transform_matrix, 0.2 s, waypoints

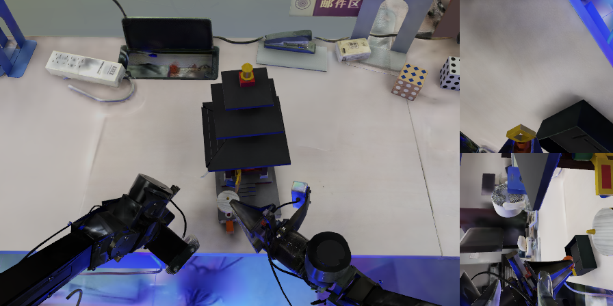R 268 -7 177, 66 74 -12, -3 -14 -99, 26. L 289 149 82, 45 -7 -89, -64 67 -38, 14. Camera 0 -2 862, 48 1 -88, -1 -100 -1
right matrix: 0.754 -0.032 0.656 0.268 -0.654 -0.136 0.744 -0.007 0.066 -0.990 -0.123 0.177; gripper: 0.026
left matrix: -0.618 -0.642 0.453 0.289 -0.743 0.665 -0.071 0.149 -0.256 -0.381 -0.888 0.082; gripper: 0.014

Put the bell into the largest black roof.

right matrix: 0.752 -0.028 0.658 0.267 -0.655 -0.134 0.743 -0.007 0.067 -0.991 -0.119 0.177; gripper: 0.027
left matrix: -0.408 -0.774 0.485 0.294 -0.911 0.382 -0.156 0.138 -0.064 -0.505 -0.861 0.087; gripper: 0.000
